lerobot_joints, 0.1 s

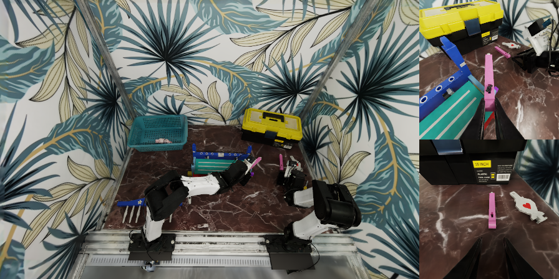R joints -11 92 15 45 2 1, 343 -372 38, 83 -18 -53, -22 -98 0, 38. L joints -59 109 68 12 -10 -3, 308 -140 135, 59 -63 -50, -74 -67 -3, 16. Camera -114 68 893, 63 -1 -78, 0 -100 2
{"right_j1.pos": -11.2, "right_j2.pos": 91.7, "right_j3.pos": 15.2, "right_j4.pos": 45.3, "right_j5.pos": 1.5, "right_j6.pos": 1.1, "right_grip.pos": 41, "left_j1.pos": -58.6, "left_j2.pos": 109.4, "left_j3.pos": 67.6, "left_j4.pos": 12.0, "left_j5.pos": -10.4, "left_j6.pos": -3.3, "left_grip.pos": 17}

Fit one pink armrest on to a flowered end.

{"right_j1.pos": -11.2, "right_j2.pos": 91.7, "right_j3.pos": 15.2, "right_j4.pos": 45.3, "right_j5.pos": 1.5, "right_j6.pos": 1.1, "right_grip.pos": 41, "left_j1.pos": -63.5, "left_j2.pos": 111.5, "left_j3.pos": 71.9, "left_j4.pos": 6.7, "left_j5.pos": -25.0, "left_j6.pos": -14.2, "left_grip.pos": 0}
